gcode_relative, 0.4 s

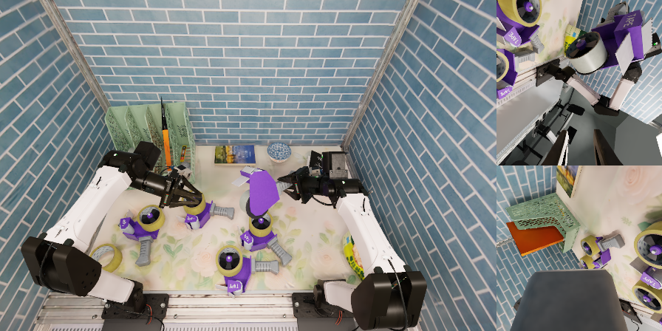R 314 -173 256, 44 72 -54, -53 -28 -80, 32. L 223 92 313, -16 -92 -35, 32 -39 87, 26. Camera -124 -48 880, 64 -1 -77, -1 -100 1

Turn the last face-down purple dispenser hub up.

T1 G91 G1 X-21.1 Y40.8 Z14.8 A2.3 B-17.4 C10.0 S0.1
T2 G91 G1 X-2.5 Y-2.7 Z-2.5 A0.0 B0.1 C-0.7 S26.1
